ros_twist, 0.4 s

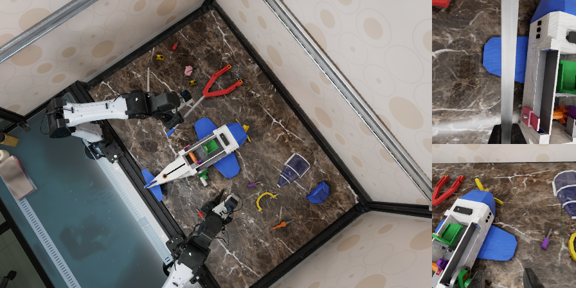R 281 -191 231, 77 35 -53, 27 -94 -22, 33. L 311 149 172, 34 -30 -89, 1 -95 32, 8. Camera 262 -157 1346, 9 12 -99, 81 -59 0

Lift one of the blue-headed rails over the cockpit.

right_twist: {linear: {x: -0.071, y: 0.197, z: 0.104}, angular: {x: 0.20, y: 0.20, z: 0.48}}
right_gripper: {position: 0.034}
left_twist: {linear: {x: 0.007, y: -0.173, z: 0.160}, angular: {x: -0.57, y: -0.62, z: -0.39}}
left_gripper: {position: 0.003}
